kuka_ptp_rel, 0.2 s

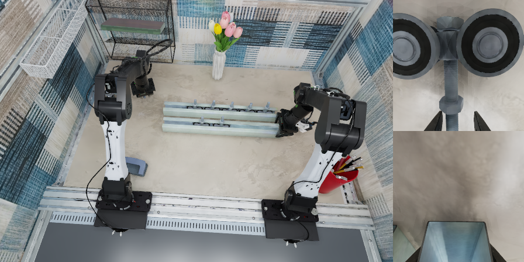R joints -7 111 72 -52 -15 83, 340 -302 26, 0 26 -97, -100 0 1, 55. L joints -1 131 105 -52 -4 -21, 488 309 29, 18 8 -98, 35 -93 -1, 31. Camera -191 41 877, 51 1 -86, 6 -100 2

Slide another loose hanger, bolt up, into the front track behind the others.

R: GRIP(45.3)
L: PTP_REL {A1 0.09, A2 -0.10, A3 -0.34, A4 0.18, A5 0.03, A6 0.06}
L: GRIP(29.5)
